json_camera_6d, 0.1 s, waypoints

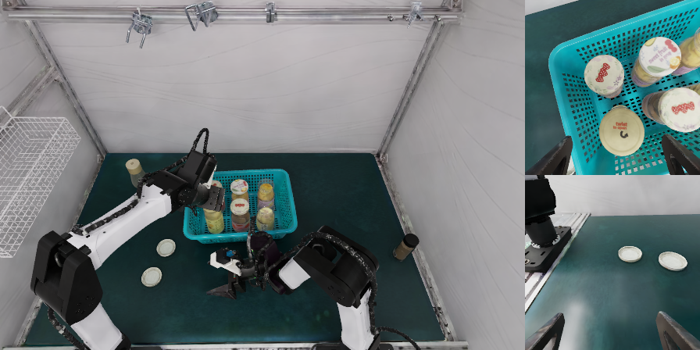R -142 286 827, -96 26 14, -9 -73 68, 83. L -161 62 871, 8 11 99, 97 21 -11, 78. Camera 895, 1 -65 -76
{"right": {"position": [-0.142, 0.286, 0.827], "rotation": [-0.278, -0.639, -0.717, -0.093, -0.725, 0.682], "gripper": 0.083}, "left": {"position": [-0.161, 0.062, 0.871], "rotation": [0.223, -0.971, 0.088, 0.971, 0.213, -0.106], "gripper": 0.078}}

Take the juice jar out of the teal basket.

{"right": {"position": [-0.144, 0.286, 0.830], "rotation": [-0.253, -0.615, -0.747, -0.104, -0.750, 0.653], "gripper": 0.084}, "left": {"position": [-0.157, 0.048, 0.866], "rotation": [0.184, -0.983, 0.008, 0.976, 0.182, -0.116], "gripper": 0.078}}
